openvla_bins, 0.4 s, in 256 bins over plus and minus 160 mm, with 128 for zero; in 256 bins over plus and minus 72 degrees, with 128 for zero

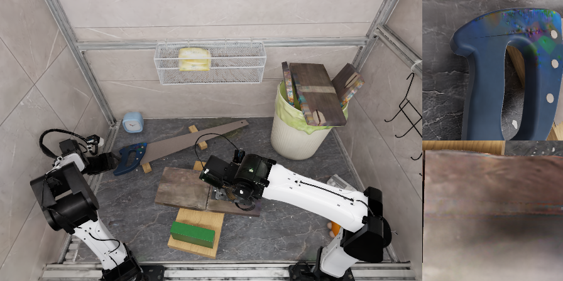R 62 161 710, -5 28 96, 99 17 0, 75. L -408 92 953, 30 1 96, 91 -29 -28, 53. Camera 876, -2 -64 -77

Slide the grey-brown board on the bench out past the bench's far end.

64 159 118 116 127 131 204 127 128 128 128 128 127 141
